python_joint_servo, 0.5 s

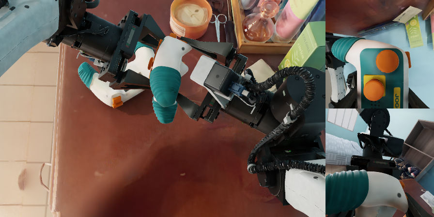R joints 6 74 23 53 -53 -26, 310 -67 224, 53 85 2, 75 -48 45, 69. L joints -20 113 90 -53 67 -91, 327 -53 185, -23 -90 -38, 92 -33 23, 63. Camera 3 0 703, 44 -8 -89, -4 -100 7
right.servo_j([0.096, 1.291, 0.402, 0.918, -0.917, -0.450])
right.gripper.move(0.069)
left.servo_j([-0.351, 1.965, 1.569, -0.933, 1.163, -1.586])
left.gripper.move(0.063)

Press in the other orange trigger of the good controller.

right.servo_j([0.095, 1.287, 0.403, 0.907, -0.911, -0.444])
right.gripper.move(0.090)
left.servo_j([-0.355, 1.968, 1.579, -0.939, 1.158, -1.568])
left.gripper.move(0.048)
